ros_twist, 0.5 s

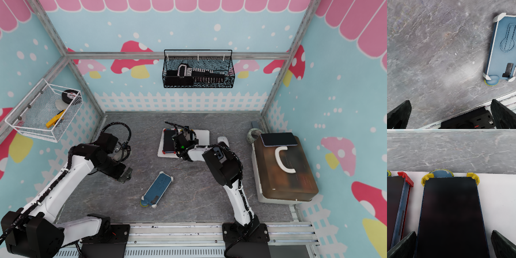R 477 -41 32, 77 -2 -63, -1 -100 1, 94. L 219 256 157, 14 -7 -99, -42 -91 1, 100. Camera -115 -71 896, 63 -1 -78, -1 -100 1

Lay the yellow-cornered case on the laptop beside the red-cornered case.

right_twist: {linear: {x: -0.002, y: -0.003, z: 0.082}, angular: {x: 0.01, y: 0.00, z: 0.00}}
right_gripper: {position: 0.094}
left_twist: {linear: {x: 0.000, y: 0.000, z: 0.000}, angular: {x: 0.00, y: 0.00, z: 0.00}}
left_gripper: {position: 0.100}
